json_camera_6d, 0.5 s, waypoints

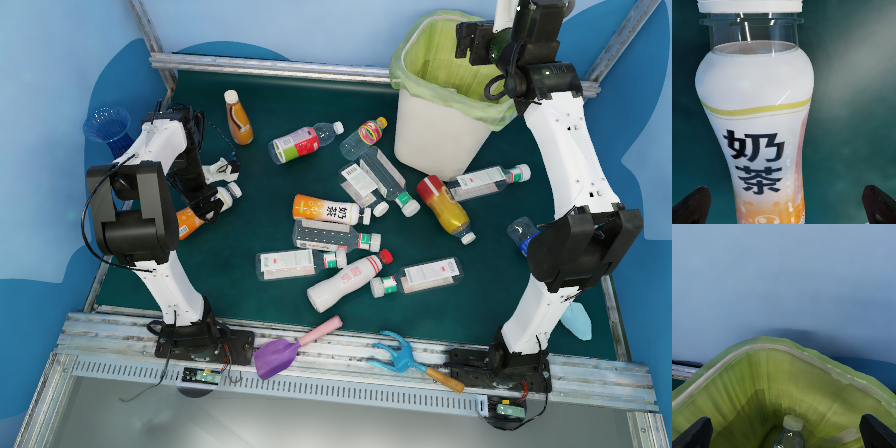R 280 -370 774, -10 -69 72, 99 -9 5, 89. L -312 -40 948, -7 56 82, 67 64 -38, 90. Camera 890, 1 -46 -89
{"right": {"position": [0.280, -0.370, 0.774], "rotation": [-0.033, -0.720, -0.693, 0.995, -0.090, 0.047], "gripper": 0.089}, "left": {"position": [-0.312, -0.040, 0.948], "rotation": [0.739, -0.525, 0.421, 0.670, 0.638, -0.379], "gripper": 0.090}}

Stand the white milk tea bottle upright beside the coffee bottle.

{"right": {"position": [0.280, -0.370, 0.774], "rotation": [-0.033, -0.720, -0.693, 0.995, -0.090, 0.047], "gripper": 0.090}, "left": {"position": [-0.311, -0.025, 0.985], "rotation": [0.748, -0.524, 0.408, 0.661, 0.648, -0.379], "gripper": 0.090}}
